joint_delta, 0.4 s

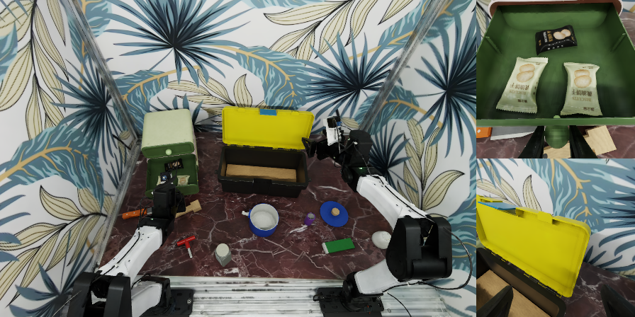R joints 1 89 63 11 -23 -6, 486 -229 277, 88 41 -25, 42 -91 0, 89. L joints -6 66 29 -1 -13 -9, 334 302 116, 77 13 -63, 15 -99 -1, 23. Camera -102 68 904, 61 -2 -79, -1 -100 1

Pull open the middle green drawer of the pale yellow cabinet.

L494490495483492492496
